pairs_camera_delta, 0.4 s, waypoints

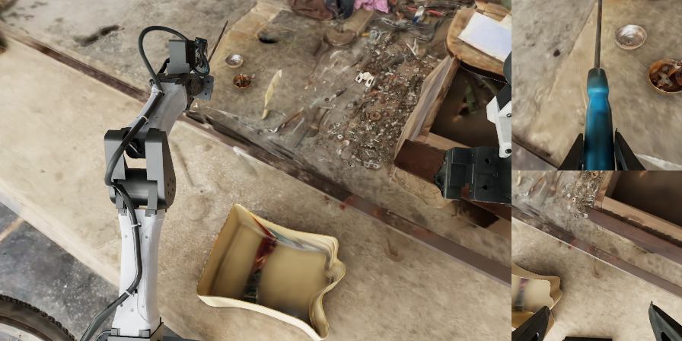R 309 15 465, 7 8 99, 99 9 -7, 92. L -158 -245 929, 6 -29 96, 97 23 1, 27. Camera 729, -3 -53 -85

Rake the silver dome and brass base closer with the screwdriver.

R: position x=+0 y=+0 z=+0 | L: position x=-52 y=-4 z=-4 rotation rx=+2.8 ry=+2.5 rz=+13.3 grip=-27
